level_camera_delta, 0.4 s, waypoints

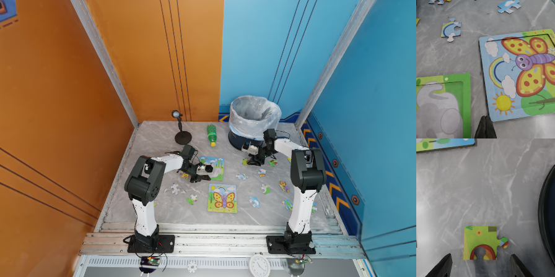R 241 859 549, -52 84 15, 29 0 96, 55. L -3 847 418, 76 63 -14, -20 3 -98, 0. Camera 897, 0 77 64, 100 1 0

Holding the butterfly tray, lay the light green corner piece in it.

R500512499500500500498 L504515488494504496500
